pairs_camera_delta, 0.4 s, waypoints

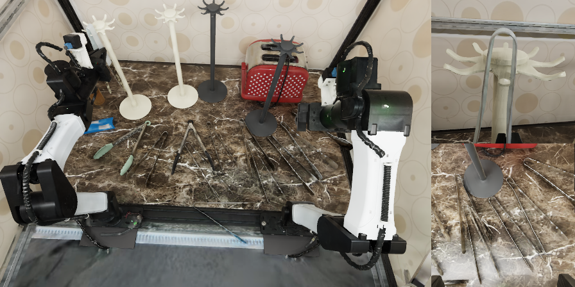R 268 -62 635, -1 -2 100, 100 3 1, 91. L -354 -286 741, 19 -87 45, 98 15 -13, 3. Camera 862, 2 -48 -88

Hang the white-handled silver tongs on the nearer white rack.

R: position x=+0 y=+0 z=+0 | L: position x=+3 y=+6 z=+17 rotation rx=-0.6 ry=+0.9 rz=-0.4 grip=-3
